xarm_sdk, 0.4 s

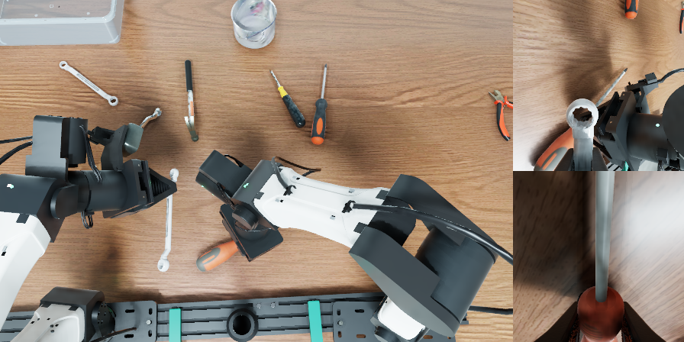R 146 2 22, -11 18 -98, -86 -52 0, 26. L 202 117 154, 25 -68 -69, 2 -71 71, 10. Camera -19 -32 841, 34 1 -94, -1 -100 -2
right.set_servo_cartesian([145.6, 1.9, 21.9, -180.0, 12.0, -58.9])
right.set_gripper_position(220)
left.set_servo_cartesian([201.7, 117.2, 153.7, 134.3, -9.1, 11.0])
left.set_gripper_position(84)

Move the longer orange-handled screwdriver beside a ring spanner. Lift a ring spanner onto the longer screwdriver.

right.set_gripper_position(568)
left.set_servo_cartesian([201.5, 117.2, 153.6, 134.3, -9.1, 11.0])
left.set_gripper_position(0)
